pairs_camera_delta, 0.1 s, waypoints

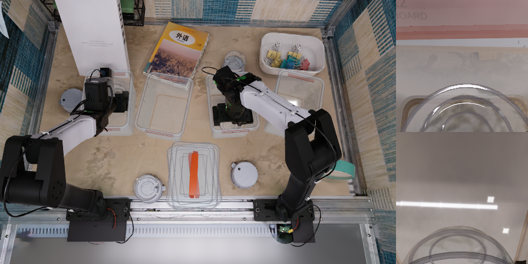R 113 -36 888, -2 34 94, 100 -7 5, 79. L -297 -132 903, -1 -43 90, 100 1 2, 78. Camera 877, 3 -29 -96

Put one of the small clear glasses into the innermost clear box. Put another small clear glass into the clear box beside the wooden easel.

R: position x=+1 y=+6 z=+5 rotation rx=-0.3 ry=-0.4 rz=-1.1 grip=-5 | L: position x=+1 y=+4 z=+8 rotation rx=-1.1 ry=+0.0 rz=+0.2 grip=-6
